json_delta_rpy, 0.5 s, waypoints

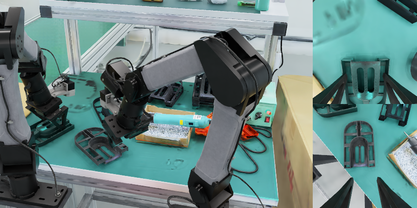R 177 35 82, 31 33 -89, 77 -64 3, 55. L 294 298 26, 23 -13 -97, -45 -89 1, 84. Camera -602 -235 664, 84 19 -50, 22 -98 0

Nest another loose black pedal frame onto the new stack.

{"right": {"position": {"x": -6.6, "y": 0.6, "z": 1.7}, "rotation": {"roll": 0.6, "pitch": 1.3, "yaw": 1.5}}, "left": {"position": {"x": 0.0, "y": 0.1, "z": 0.1}}}
